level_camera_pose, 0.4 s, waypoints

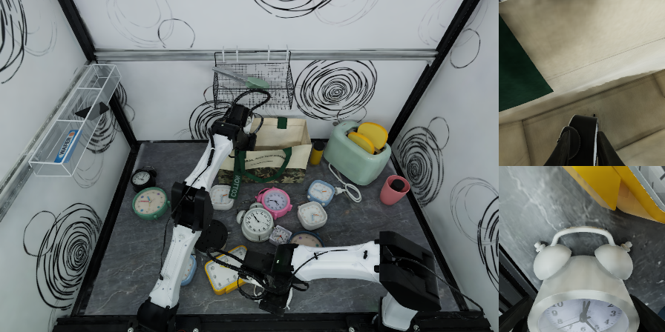R 82 854 221, -2 100 0, 35 0 94, 93. L -5 741 723, 26 78 57, 94 -8 -33, 28. Camera 886, 0 77 64, 100 0 0
R521713305498600500535500594093 L499685431526578557594492467028

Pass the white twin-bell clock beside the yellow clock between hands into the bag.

R521713305499600500535500594070 L503679433538570561593471476028
